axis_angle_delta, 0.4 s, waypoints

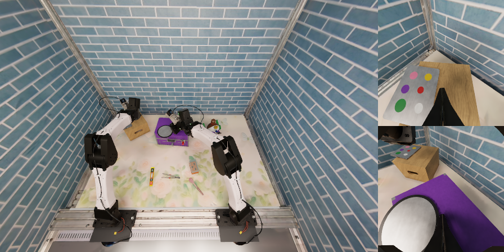R 501 51 143, 51 65 -56, 80 -61 1, 0. L 584 348 158, 60 55 -58, 68 -73 1, 0. Camera -54 -58 801, 64 -1 -77, -1 -100 1

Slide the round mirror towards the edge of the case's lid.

right position: -1.1 0.1 -0.3; rotation: -0.45 0.89 -0.03 2.1
